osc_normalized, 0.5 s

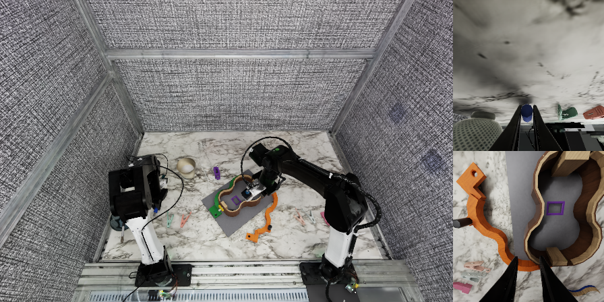R 284 -73 105, -6 14 -99, 81 58 3, 31. L 264 385 21, -34 5 -94, -14 -99 0, 16. Camera -127 75 880, 64 -1 -77, -1 -100 0

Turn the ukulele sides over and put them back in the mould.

[-0.002, -0.001, 0.002, 0.004, -0.001, 0.002, 0.30, 0.000, 0.000, 0.000, 0.000, 0.000, 0.000, 1.00]
